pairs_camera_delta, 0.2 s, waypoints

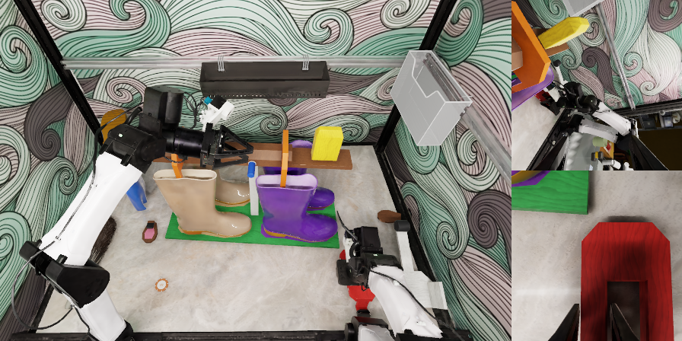R 274 307 863, 2 39 92, 100 -1 -2, 30. L -23 -35 612, 97 19 15, 19 -26 -95, 57. Camera 888, -1 -64 -77

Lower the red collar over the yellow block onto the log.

R: position x=+0 y=-2 z=+0 rotation rx=+0.4 ry=+0.3 rz=+0.4 grip=-12 | L: position x=+0 y=+0 z=+0 grip=+1
